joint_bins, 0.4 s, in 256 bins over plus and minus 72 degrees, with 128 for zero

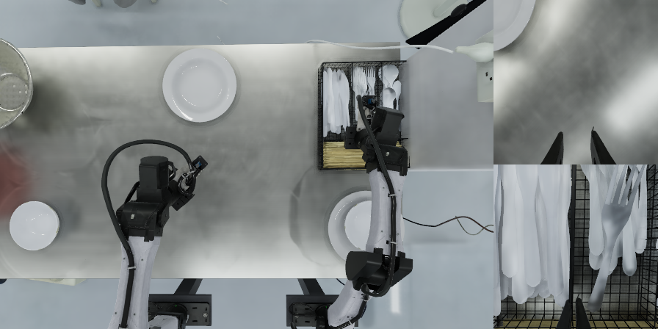R joints -10 143 128 -53 -4 -9, 571 -312 50, 40 1 -92, 1 -100 0, 3. L joints -4 109 96 -59 9 44, 429 181 140, 29 -16 -94, -74 -67 -12, 23. Camera 445 -6 961, 2 2 -100, 0 -100 -2

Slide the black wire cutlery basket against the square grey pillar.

128 128 129 128 128 128 0 128 128 128 128 128 128 66
